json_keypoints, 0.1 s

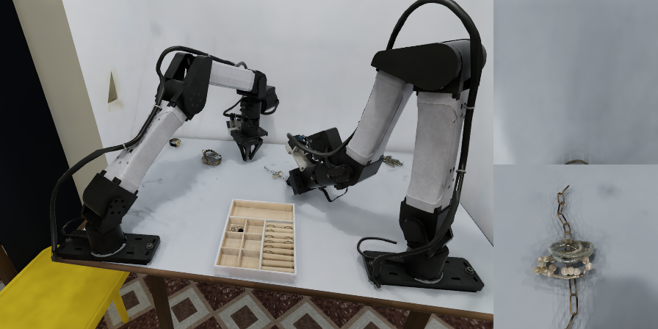R 287 -76 14, 65 49 -58, 60 -80 -1, 3. L 418 60 17, 6 6 -100, 66 -75 -1, 18. Camera -425 -21 467, 87 9 -49, 10 -100 0
{"right": {"points": [209.1, -134.4, 83.2, 280.5, -66.3, 14.0, 294.2, -84.8, 13.8]}, "left": {"points": [410.3, 51.9, 136.9, 430.1, 45.2, 17.2, 405.0, 74.0, 17.6]}}

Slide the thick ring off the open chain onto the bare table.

{"right": {"points": [207.7, -133.5, 82.9, 279.2, -66.3, 13.1, 291.2, -82.3, 12.9]}, "left": {"points": [407.7, 56.1, 137.6, 427.9, 54.3, 18.1, 405.2, 79.8, 18.8]}}
